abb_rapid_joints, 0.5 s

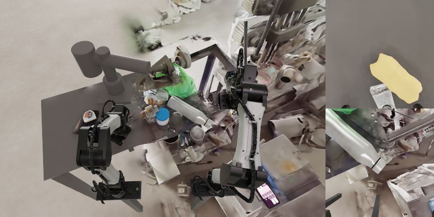R joints -13 76 99 -84 -7 -12, 272 -265 312, 49 2 -87, 1 -100 -1, 94. L joints -2 92 49 -43 -7 -63, 263 235 16, 6 12 -99, 88 -48 -1, 58. Camera -179 1 950, 56 0 -83, -3 -100 -2
T_ROB_R: MoveAbsJ [-12.8,76.2,98.5,-84.2,-7.1,-11.7], vmax, fine, tool0;
T_ROB_R: g_MoveTo 94.0;
T_ROB_L: MoveAbsJ [-2.3,92.5,48.6,-43.0,-7.1,-63.3], vmax, fine, tool0;
T_ROB_L: g_MoveTo 57.7;

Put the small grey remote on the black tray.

T_ROB_L: MoveAbsJ [-1.8,92.7,48.5,-42.4,-7.1,-62.2], vmax, fine, tool0;
T_ROB_L: g_MoveTo 58.3;
